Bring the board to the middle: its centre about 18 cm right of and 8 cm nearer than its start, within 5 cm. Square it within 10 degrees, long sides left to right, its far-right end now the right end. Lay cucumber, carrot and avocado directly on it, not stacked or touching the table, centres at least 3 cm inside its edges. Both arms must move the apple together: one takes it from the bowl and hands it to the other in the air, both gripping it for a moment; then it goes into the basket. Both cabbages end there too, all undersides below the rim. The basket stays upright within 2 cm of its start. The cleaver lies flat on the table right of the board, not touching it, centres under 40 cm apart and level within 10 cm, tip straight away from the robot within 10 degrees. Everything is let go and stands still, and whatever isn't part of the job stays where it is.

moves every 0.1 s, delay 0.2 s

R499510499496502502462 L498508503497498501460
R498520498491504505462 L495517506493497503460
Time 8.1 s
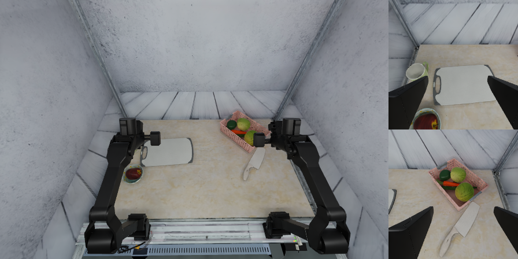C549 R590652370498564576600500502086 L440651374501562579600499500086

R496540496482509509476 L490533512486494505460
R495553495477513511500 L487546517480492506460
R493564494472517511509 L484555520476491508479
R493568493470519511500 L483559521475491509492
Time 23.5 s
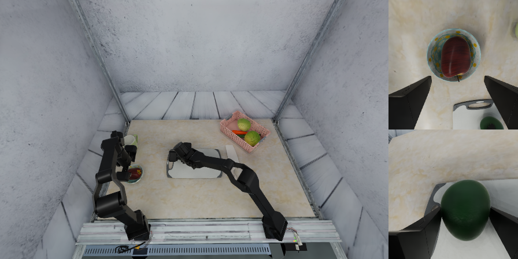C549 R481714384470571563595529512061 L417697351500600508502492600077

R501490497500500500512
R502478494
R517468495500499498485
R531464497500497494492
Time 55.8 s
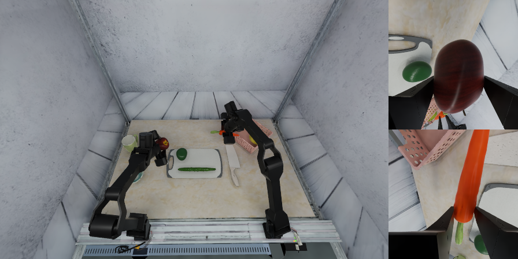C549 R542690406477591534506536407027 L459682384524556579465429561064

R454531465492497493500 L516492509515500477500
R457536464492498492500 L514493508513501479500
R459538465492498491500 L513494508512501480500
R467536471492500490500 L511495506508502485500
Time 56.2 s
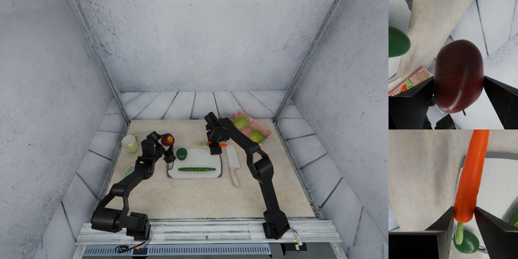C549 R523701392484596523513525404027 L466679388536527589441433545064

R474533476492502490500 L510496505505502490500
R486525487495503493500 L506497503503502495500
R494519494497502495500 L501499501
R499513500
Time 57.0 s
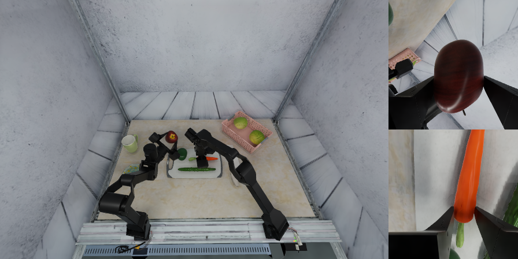C549 R509718380500599512514511402027 L471677391542509590429441539064

R500505499
R501505499
R501505499
R501505499
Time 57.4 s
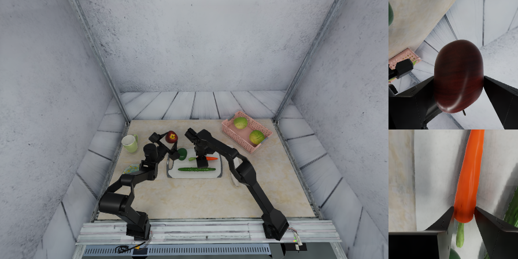C549 R509718380500599512514512402027 L471677391542509590429441539064

R501505499
R501505499
R501505499
R501505499
R501505499
R501505499
R501505499
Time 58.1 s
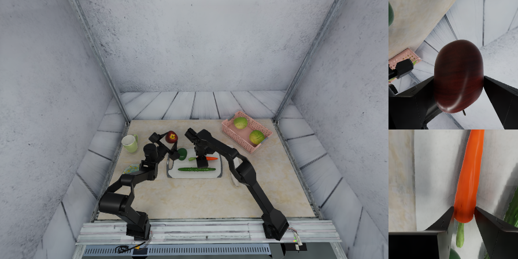C549 R509718380500599512514512402027 L471677391542509590429441539064

R501505498
R501505499
R501505499
R501505499499500500516
R501505499499500500516
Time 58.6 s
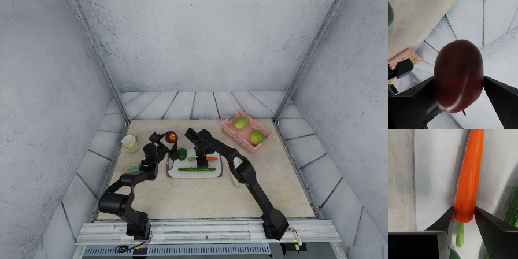C549 R509718380500599512514512402027 L471677391542509590429441539064

R501494499499500499509
R501479500
R508463493503486502540
R518456486505473503540
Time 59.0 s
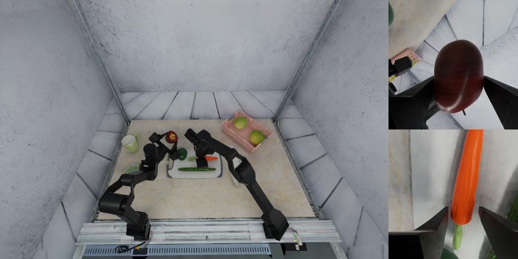C549 R509719380500599511514511402043 L471677391542509590429441539064

R524447482508465504530 L508500497500502500500
R528444478509465504508 L515500495500503500500
R530443475511462503500 L529500490500507500500
R529444475513460502500 L538500486500510500500
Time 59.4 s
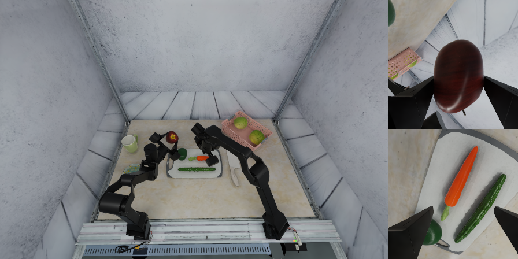C549 R517699374491598516547518414086 L473677390543510590430441540064

R527450478515459501500 L549500481500513500500
R524456481517458500500 L554501479500514500500
R520464485519459499500 L557500479500515500500
R516469487521459498500 L557500480500515500500
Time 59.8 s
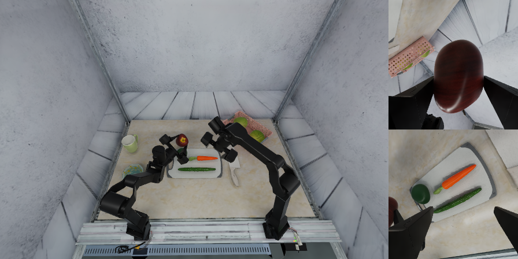C549 R528678365477594524584532456086 L489677384556510582437441550064

R511478490522460497500 L557500479500514500500
R509484493523461496500 L557501479500513500500
R506488495523465495500 L550500482500512500500
R505489495522469496500 L542501485500510500500
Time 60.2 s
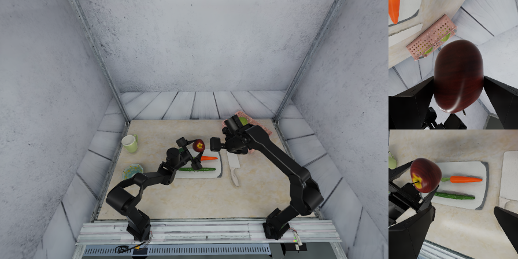C549 R535667360463587532593533518086 L512677375572510569449441562064

R504490495516477497500 L529500489500507500500
R505490496511485498500 L521499492500504500500
R503494497506493499500 L509499497
R501498499502498500500 L503500500
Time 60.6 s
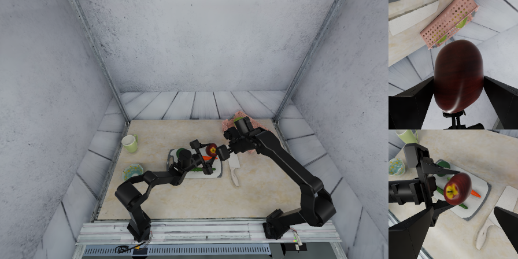C549 R537662359453580537579519559086 L528678369580510559457441568064

hold
hold
hold
hold
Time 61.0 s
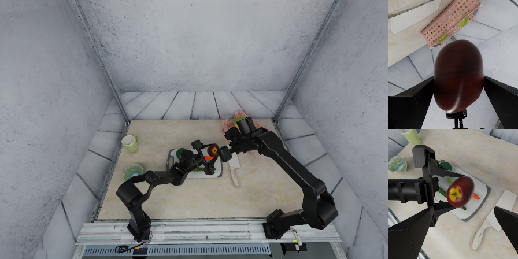C549 R537662358452579538577517562086 L529678368580510559457441568064

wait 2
R496506504
R491512507
R484522514
R479529518
R480528517
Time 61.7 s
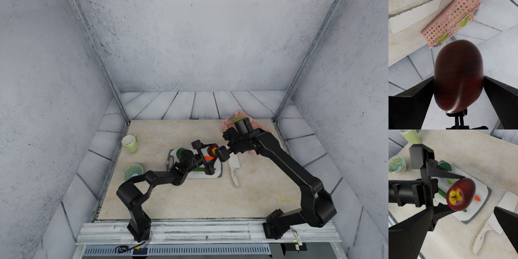C549 R535665361452579538576517562086 L529678368580510559457441568064

R483523514
R489516509
R492512506
R496506503500500500494
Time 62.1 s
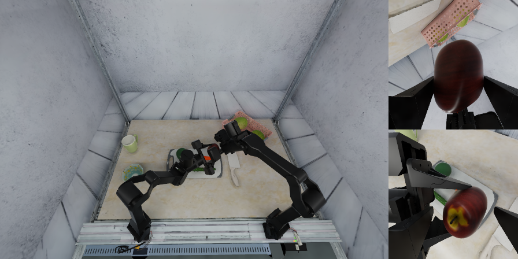C549 R528675367452579538576517562086 L529678368580510559457441568064

R498503501500500500494
R500501500500500500488
R499500500500500500488
R500500500500500500488
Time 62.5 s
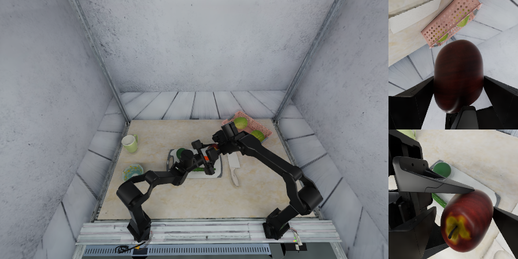C549 R526677368452579538576517562076 L529678368580510559457441568064

R499499500500500500488
R499499500500500501494
R499500499500499500488
R500500499500500500488
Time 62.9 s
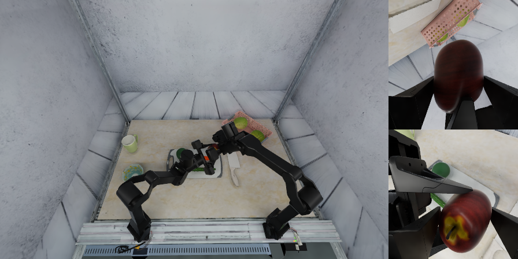C549 R527678368453579538577516562064 L529678368580510559457441568064

R500499500500500500494
R500500500500500500488
R500500500500500500494
R499500500500500500494
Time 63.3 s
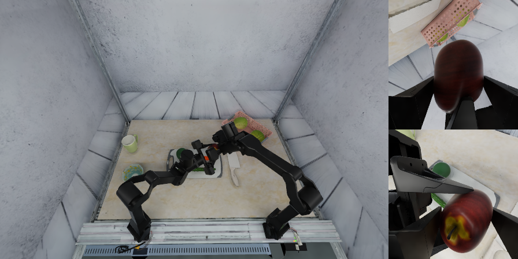C549 R526678368452579538577516562062 L529678368580510559457441568064

R500500501500500500494
R500500500500500500504 L500500500500500500522
L499500500500500500522
L495498496500501500513
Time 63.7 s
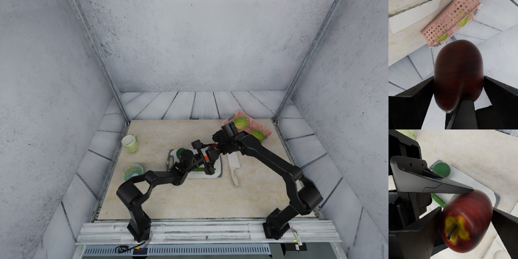C549 R526678368452579538577517562062 L529678368580510559457441568068

L490497493
R508499506 L482496487
R514498510 L475495482
R523499516498507501500 L470492479
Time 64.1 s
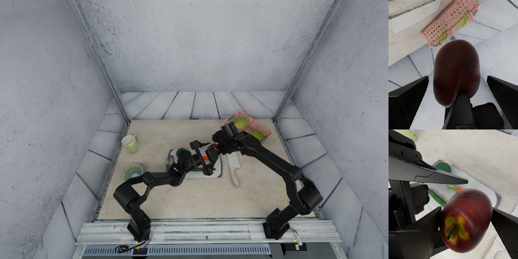C549 R526677368452579538577517562062 L526677367580510559457441568086

R528500520495514501500 L468492477
R531502527492525503500 L470494478
R530506531491532504500 L473494479
R535508540492535505500 L480495485
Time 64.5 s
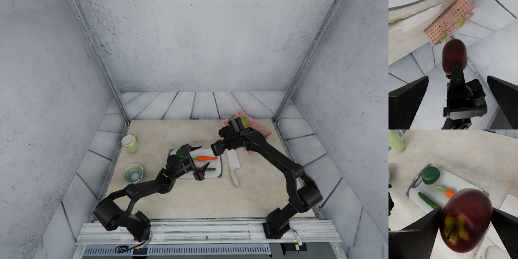C549 R536677375456580541584521550062 L514674358580510559457441569086

R540509546493535505500 L486497490
R543509549494532504500 L493498495
R542509550495530504500 L498498497
R544510550497528504500
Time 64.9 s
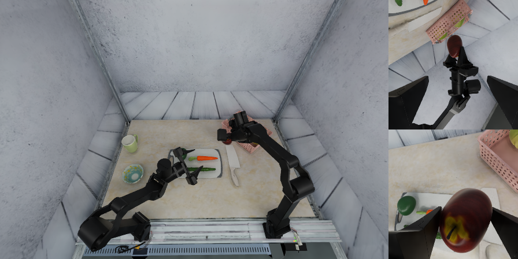C549 R550680391473583549596529504062 L507672353580509559457441569086

R544512549497526503500
R544512549498525504500
R544512549498524504500
R537521541499521504500
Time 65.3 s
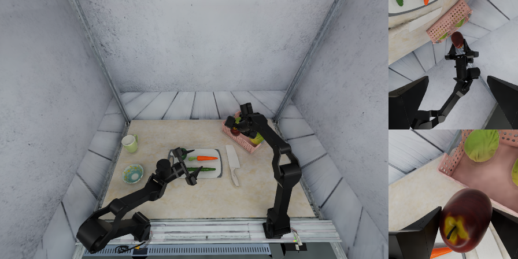C549 R567685411489584553588533466062 L507672353580509559457441569086

R530529533499519503500
R514539518499510502500
R504543507500503500500
R500538502
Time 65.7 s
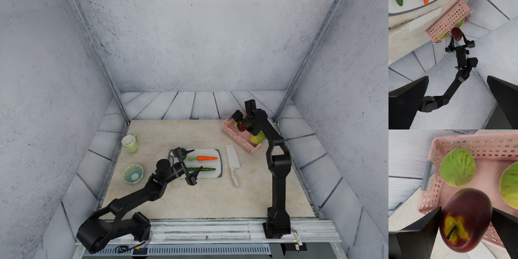C549 R581695426500585553574535443062 L506672353580509559457441569086

R499531502
R499522502
R499518502
R500510501
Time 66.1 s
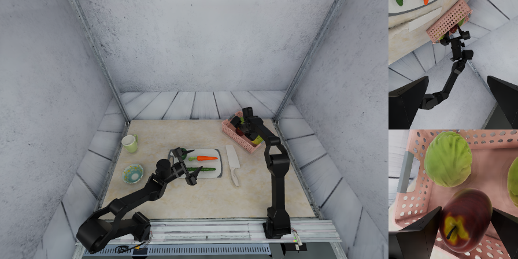C549 R581708427501585553573536442062 L506672353580509559457441569086

R500503500
hold
hold
hold
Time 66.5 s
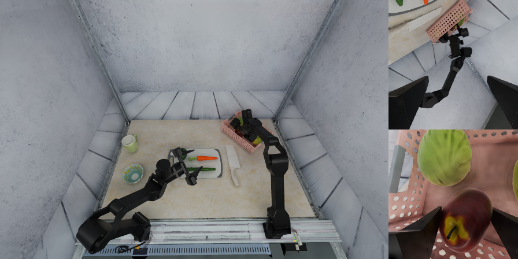C549 R581712428501585553573536442062 L506671353580509559457441568086

hold
R500501499501500499524
R500500499501500499524
R499499500500500500515
hold
R501490499
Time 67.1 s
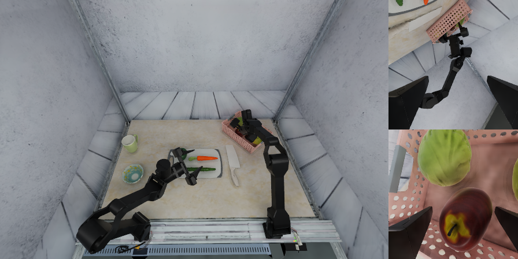C549 R581712428501584553574535442088 L506671353580509559457441568086

R501482498
R501468498
R500459497500500501500
R500455493
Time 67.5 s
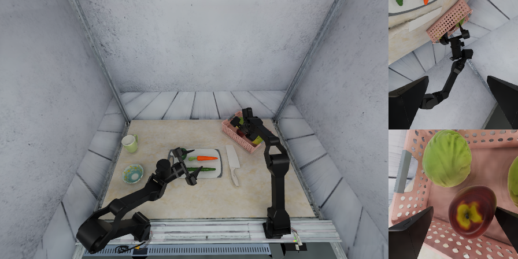C549 R581707427501585553573535442086 L507671353580509559457441569086

R500456491
R504464475499500500500
R507471461
R508477456
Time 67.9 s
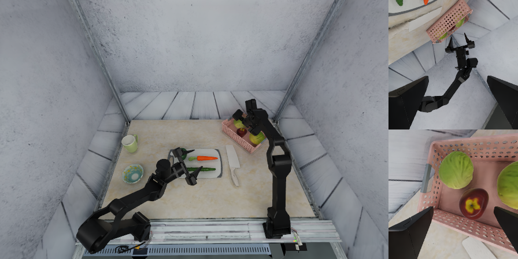C549 R581690424500585553573536442086 L507671353580509559457441569086

R507477457
R505481468
R503487478
R501495490
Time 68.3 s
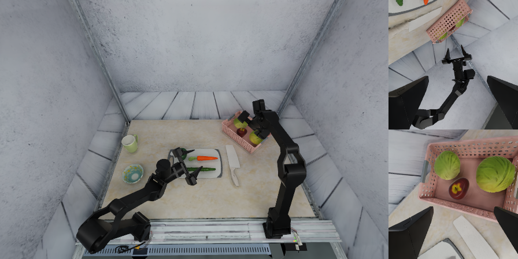C549 R584679408501585553573536442086 L507671353580509559457441569086

R500498496
hold
hold
hold
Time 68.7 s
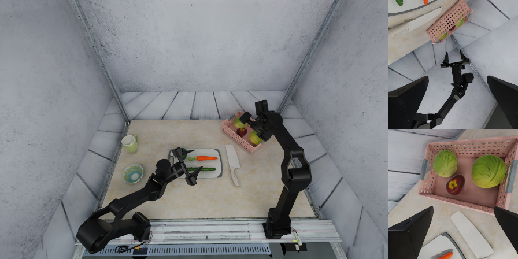C549 R585677404501585553573536442086 L507671353580509559457441568086

hold
hold
hold
hold
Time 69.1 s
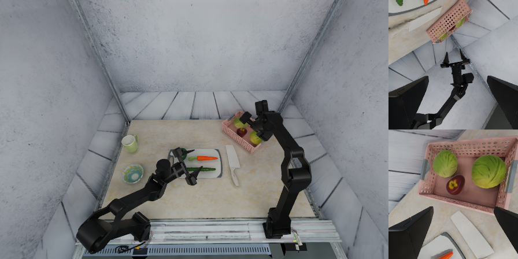C549 R585677404500585553573536442086 L507671353580509559457441568086

hold
hold
hold
hold
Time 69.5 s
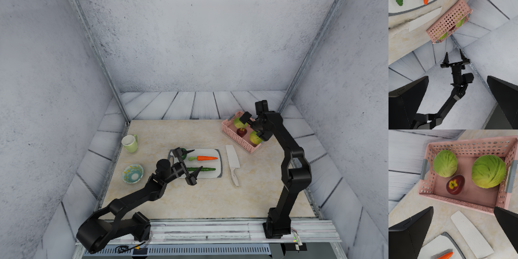C549 R585677404500585553573536442086 L507671353580509559457441568086

hold
hold
hold
hold
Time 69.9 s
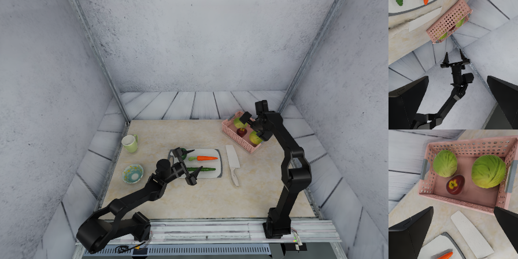C549 R585677404500585553573536442086 L507671353580509559457441568086

done
